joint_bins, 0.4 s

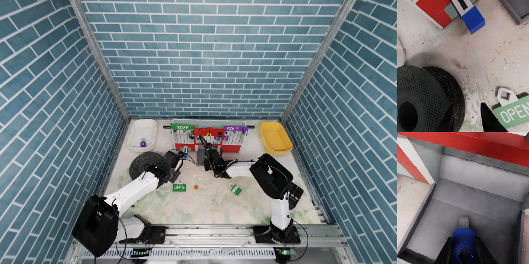R joints 43 117 61 9 17 18, 391 -9 20, 68 23 -69, 31 -95 0, 27. L joints -29 73 42 -29 -15 9, 283 194 95, 55 -1 -84, -48 -82 -31, 32. Camera -126 60 893, 64 -1 -77, 0 -100 1

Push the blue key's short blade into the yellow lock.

128 128 128 128 128 128 0 139 119 115 155 139 160 87
